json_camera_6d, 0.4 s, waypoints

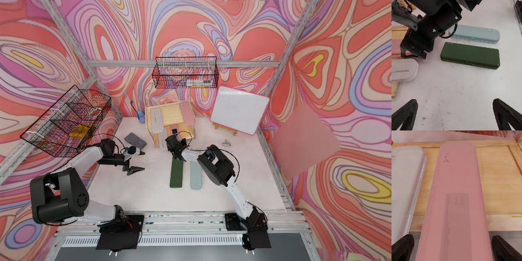R -139 82 914, -22 -23 95, 97 -18 18, 82. L -295 168 711, 82 19 54, 23 76 -61, 92. Camera 795, 0 -63 -77
{"right": {"position": [-0.139, 0.082, 0.914], "rotation": [-0.127, -0.956, -0.264, 0.968, -0.178, 0.179], "gripper": 0.082}, "left": {"position": [-0.295, 0.168, 0.711], "rotation": [0.524, -0.625, -0.579, 0.225, 0.757, -0.613], "gripper": 0.092}}

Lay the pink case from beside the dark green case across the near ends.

{"right": {"position": [-0.135, 0.086, 0.918], "rotation": [-0.146, -0.958, -0.245, 0.966, -0.192, 0.175], "gripper": 0.082}, "left": {"position": [-0.295, 0.168, 0.711], "rotation": [0.524, -0.626, -0.577, 0.226, 0.756, -0.615], "gripper": 0.093}}
